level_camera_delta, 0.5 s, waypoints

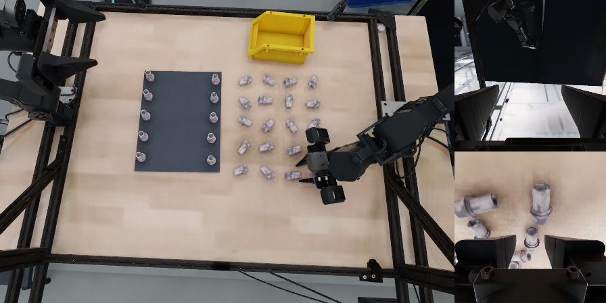R 203 743 157, -57 82 -9, 16 1 -99, 36. L -212 406 305, 100 4 -4, 4 -1 100, 80. Camera 768, 1 96 28, 100 -1 0

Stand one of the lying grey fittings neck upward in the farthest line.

R499516495500500500499
